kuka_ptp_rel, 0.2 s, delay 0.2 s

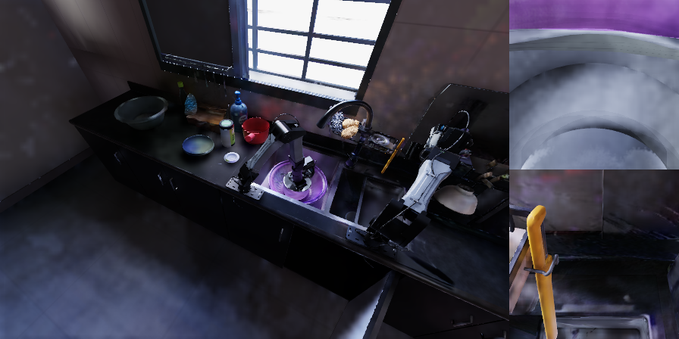R joints -17 51 65 -48 -16 -10, 275 -347 512, 85 2 -53, 2 -100 -1, 71. L joints -38 131 53 -1 -1 -2, 274 95 51, 16 -11 -98, -60 -80 -1, 66. Camera -573 -56 1068, 61 33 -73, 47 -88 -1

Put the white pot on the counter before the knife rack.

R: PTP_REL {A1 6.50, A2 -1.34, A3 -1.16, A4 -2.78, A5 4.11, A6 2.46}
R: GRIP(44.5)
L: PTP_REL {A1 0.22, A2 -3.28, A3 -0.31, A4 -2.09, A5 0.32, A6 0.15}
L: GRIP(60.0)
